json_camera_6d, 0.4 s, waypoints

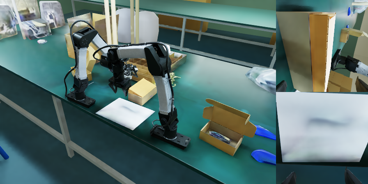R -97 4 1170, 5 81 58, 86 26 -43, 63. L -31 -74 1381, 73 66 -20, 37 -62 -70, 92. Camera 785, 0 -84 -55
{"right": {"position": [-0.097, 0.004, 1.170], "rotation": [0.501, -0.527, 0.686, 0.864, 0.256, -0.434], "gripper": 0.063}, "left": {"position": [-0.031, -0.074, 1.381], "rotation": [0.580, -0.432, 0.691, 0.370, -0.616, -0.695], "gripper": 0.092}}

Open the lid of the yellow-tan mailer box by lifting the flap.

{"right": {"position": [-0.096, 0.003, 1.170], "rotation": [0.499, -0.529, 0.686, 0.865, 0.255, -0.433], "gripper": 0.062}, "left": {"position": [-0.009, -0.082, 1.344], "rotation": [0.578, -0.432, 0.693, 0.350, -0.636, -0.688], "gripper": 0.092}}
